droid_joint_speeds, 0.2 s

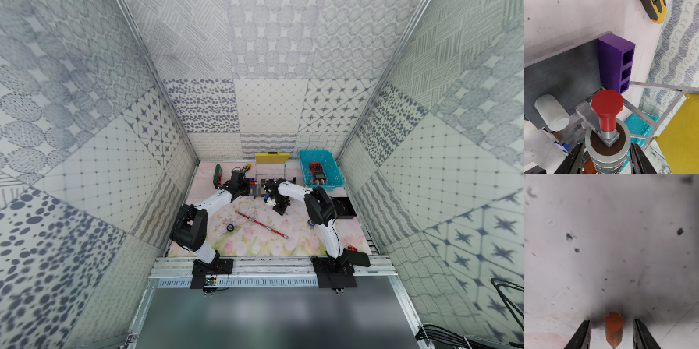R joints 41 128 97 -72 5 -19, 291 -77 14, -13 -21 -97, 86 -51 -1, 34. L joints -21 93 60 -8 3 -104, 422 132 135, 66 -34 -67, 71 0 71, 40. Camera -113 57 887, 63 -1 -77, -1 -100 0

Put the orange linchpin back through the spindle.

[0.00, 0.01, 0.02, -0.02, 0.00, 0.00, 0.64, 0.00, 0.00, 0.00, 0.00, 0.00, 0.00, 0.57]
